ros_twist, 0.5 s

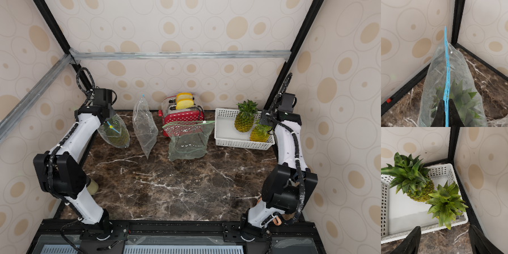R 432 -447 267, 64 -23 -73, -32 -95 2, 63. L 470 386 268, 57 55 -61, 69 -72 -1, 5. Camera -121 -71 878, 64 1 -77, 1 -100 -1

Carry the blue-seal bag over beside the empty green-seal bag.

right_twist: {linear: {x: 0.000, y: 0.000, z: 0.000}, angular: {x: 0.00, y: 0.00, z: 0.00}}
right_gripper: {position: 0.063}
left_twist: {linear: {x: 0.000, y: 0.001, z: 0.000}, angular: {x: 0.01, y: -0.01, z: 0.00}}
left_gripper: {position: 0.000}
